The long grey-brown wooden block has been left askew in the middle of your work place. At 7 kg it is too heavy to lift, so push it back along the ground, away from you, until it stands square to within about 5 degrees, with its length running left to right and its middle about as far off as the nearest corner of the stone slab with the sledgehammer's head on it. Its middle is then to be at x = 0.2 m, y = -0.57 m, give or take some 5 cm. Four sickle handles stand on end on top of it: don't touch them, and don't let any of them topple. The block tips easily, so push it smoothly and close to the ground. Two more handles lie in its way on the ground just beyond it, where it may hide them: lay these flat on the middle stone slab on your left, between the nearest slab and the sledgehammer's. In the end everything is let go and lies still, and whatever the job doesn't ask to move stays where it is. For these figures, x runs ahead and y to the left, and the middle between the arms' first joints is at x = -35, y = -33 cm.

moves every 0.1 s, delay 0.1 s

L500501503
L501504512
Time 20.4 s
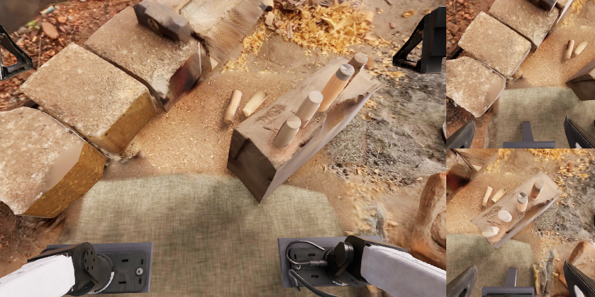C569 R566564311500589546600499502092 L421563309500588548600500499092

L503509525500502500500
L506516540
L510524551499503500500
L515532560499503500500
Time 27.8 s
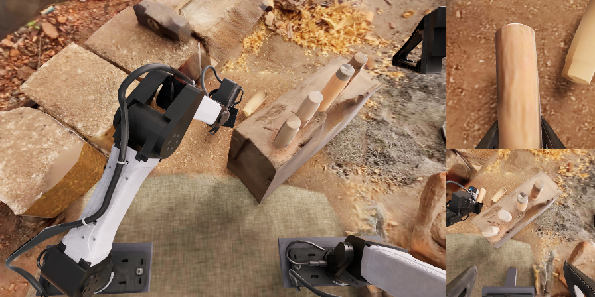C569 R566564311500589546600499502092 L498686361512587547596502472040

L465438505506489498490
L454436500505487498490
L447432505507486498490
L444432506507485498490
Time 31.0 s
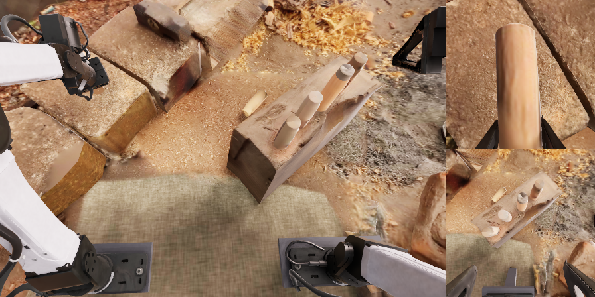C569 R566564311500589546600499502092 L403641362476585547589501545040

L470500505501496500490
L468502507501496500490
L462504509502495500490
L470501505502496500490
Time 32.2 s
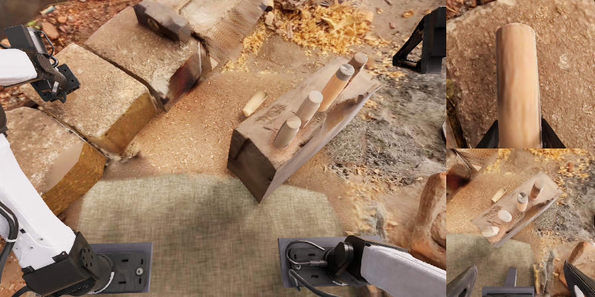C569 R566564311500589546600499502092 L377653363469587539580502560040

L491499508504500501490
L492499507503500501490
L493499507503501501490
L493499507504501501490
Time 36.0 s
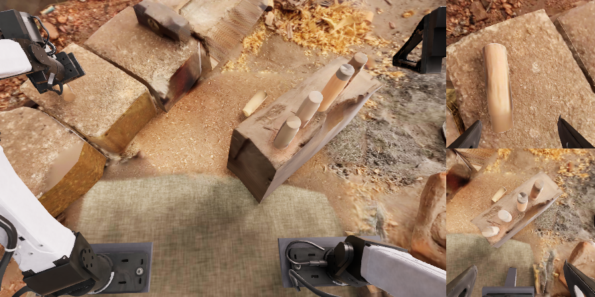C569 R566564311500589546600499502092 L384641366472583549587500549077

L537498491499512499500
L538496493501512499500
L541492496502513500500
L548492495502514499500
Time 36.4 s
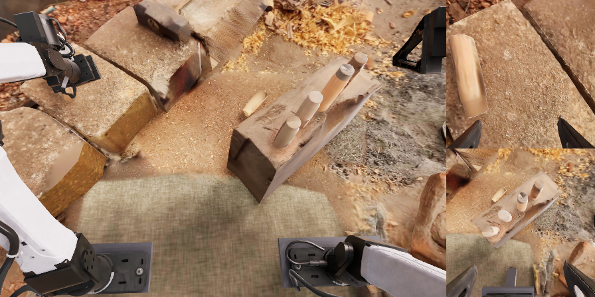C569 R566564311500589546600499502092 L397641365479583552593499537078

L540494495502512499500
L538496494502511499500
L540499494502512499500
L547500493501514499500
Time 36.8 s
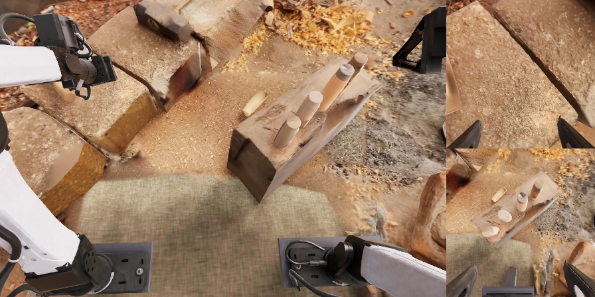C569 R566564311500589546600499502092 L409640366486581557597498526078

L539499493501512499500
L538499494501511499500
L539500494502511499500
L546502494502513499500
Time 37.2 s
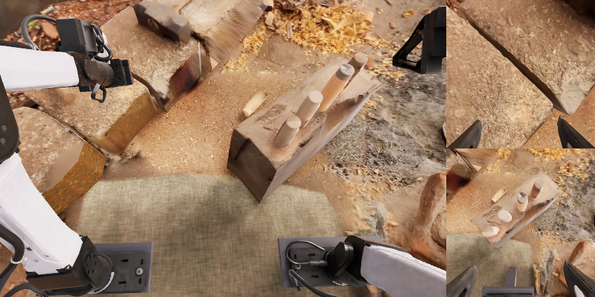C569 R566564311500589546600499502092 L421641366494580559599498513078

L538502492501511499500
L537503492501511499500
L538506492501511500500
L545509492500512500500
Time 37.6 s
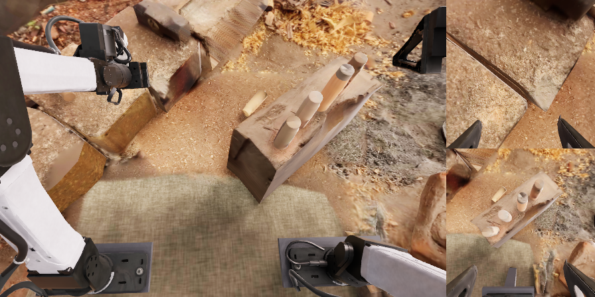C569 R566564311500589546600499502092 L434642367501578562600497502078

L536510491499510499500
L535515490498510499500
L536521489498510500500
L543526488497512500500
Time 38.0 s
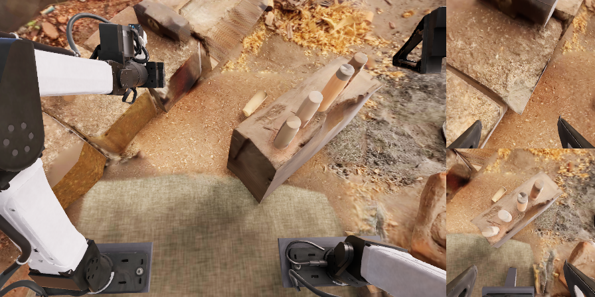C569 R566564311500589546600499502092 L446640368508575565600497491078

L535528486495510500500
L533528487496510500500
L535525491498510500500
L542526491498512500500
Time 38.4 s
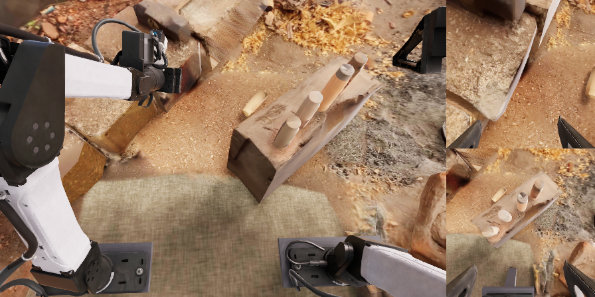C569 R566564311500589546600499502092 L458644368515575565598497480078

L535523491497510500500
L534520496498509500500
L536516501500509500500
L543518501501511499500
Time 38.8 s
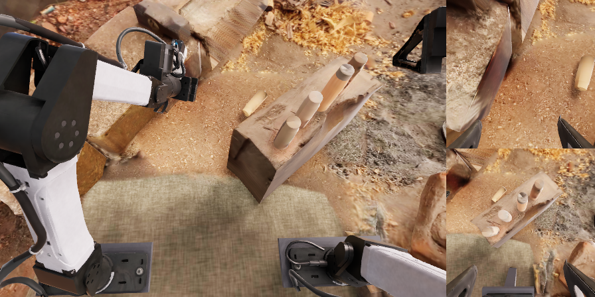C569 R566564311500589546600499502092 L469650366521575562596497471078

L534518497500509500500
L533520496499509500500
L535520499500509500500
L542521500501511499500
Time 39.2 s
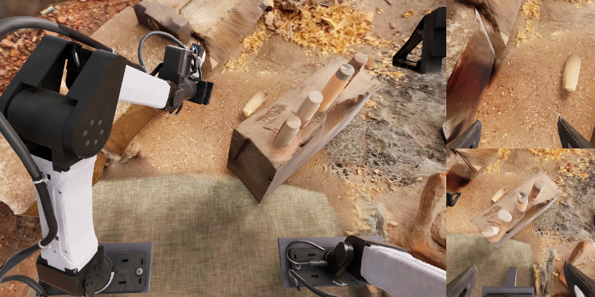C569 R566564311500589546600499502092 L480654367527574561592498462078

L534519497500509500500
L533521496499509500500
L535521499500509500500
L541524499500510500500
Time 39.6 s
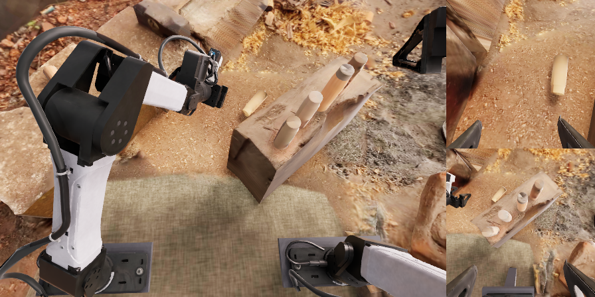C569 R566564311500589546600499502092 L492659368533573560589498454078

L533522496499509500500
L532523496499509500500
L533525498500508500500
L538529498500509500500
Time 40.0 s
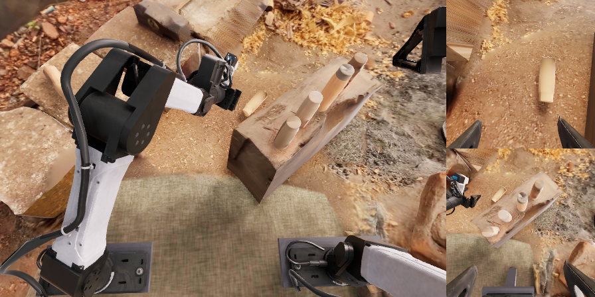C569 R566564311500589546600499502092 L503663369538572558584499446078

L531526494499508500500
L527525495498507500500
L523523498499506500500
L522524498499505501500
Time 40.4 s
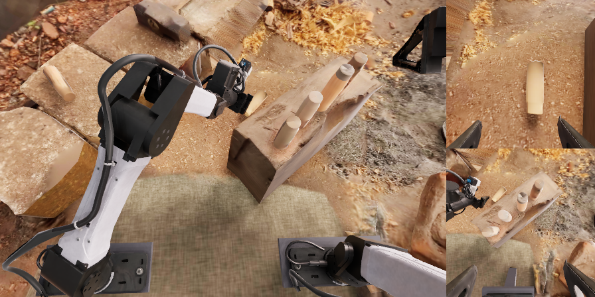C569 R566564311500589546600499502092 L513669370543570557580499440078

L519526494497505501500
L516524492497505501500
L512521494497504501500
L509519494498503501500
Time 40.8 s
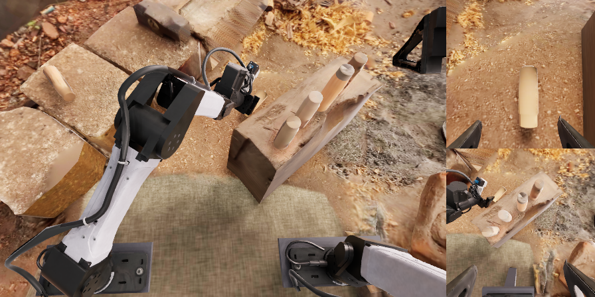C569 R566564311500589546600499502092 L519673372545570556578499437078

L508519494498503501500
L507520493497502501500
L507520494497502501500
L507519493497502501500
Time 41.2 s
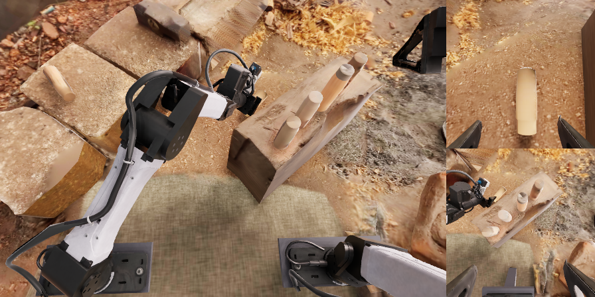C569 R566564311500589546600499502092 L521676372546570555577500437078

L506518492497502501500
L504516491497502501500
L503515491497502501500
L502513492497502501500
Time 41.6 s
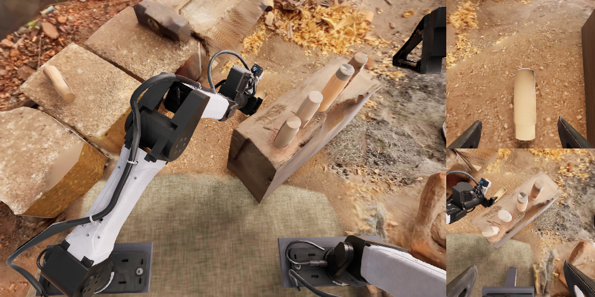C569 R566564311500589546600499502092 L522677373546569555577500436078

L502513492497501501500
L502513491497501502500
L501514491497501502500
L501512492497501501500
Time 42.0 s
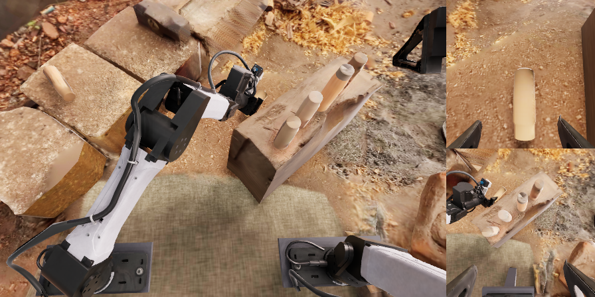C569 R566564311500589546600499502092 L522678372546570555577500436078

L500507495
L500502499
hold
hold
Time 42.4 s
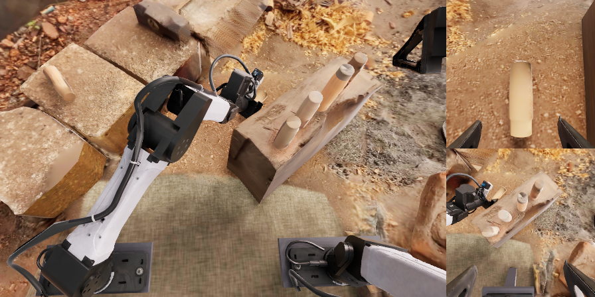C569 R566564311500589546600499502092 L522681371546572553576499435078

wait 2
L504513505
L508523509
L506525506
L504526503
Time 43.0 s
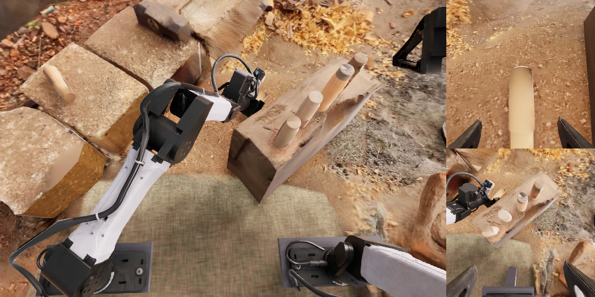C569 R566564311500589546600499502092 L524684373546571553576499435078

L506519505
L508513508
L507512506
L506510504
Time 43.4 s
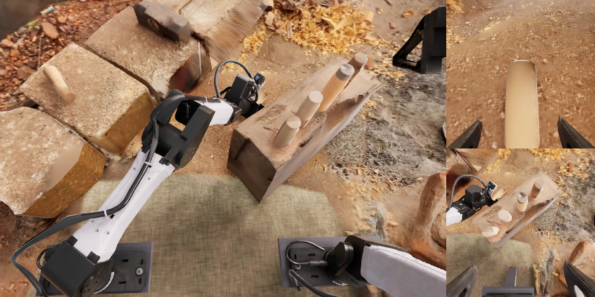C569 R566564311500589546600499502092 L526691375546572552576499435078

L504510503
L503508502
L503508503
L503508503
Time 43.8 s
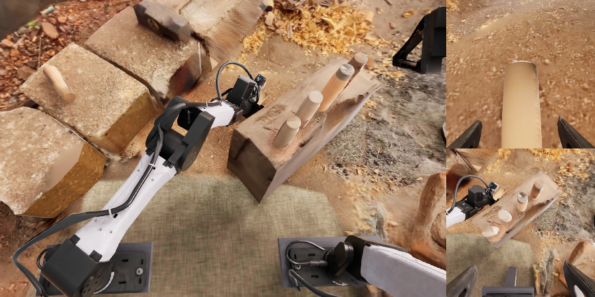C569 R566564311500589546600499502092 L527694376546572552576499435078

L503508502
L502506501
L501503500
hold
